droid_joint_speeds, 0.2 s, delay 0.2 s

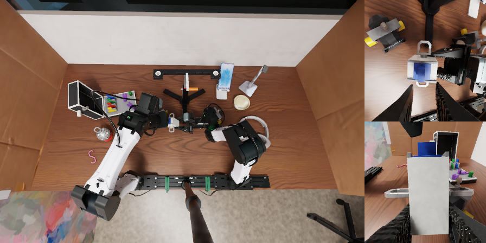R joints 25 113 39 61 -65 -17, 291 54 123, 0 99 -10, 100 1 7, 36. L joints -21 76 70 -59 16 -29, 272 104 214, 30 -39 -87, 3 -91 42, 25. Camera 26 39 902, 33 -2 -94, 0 -100 2

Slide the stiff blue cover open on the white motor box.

[0.01, -0.03, 0.01, -0.10, 0.02, -0.06, 1.00, -0.01, 0.00, 0.00, 0.00, 0.00, -0.01, 0.74]
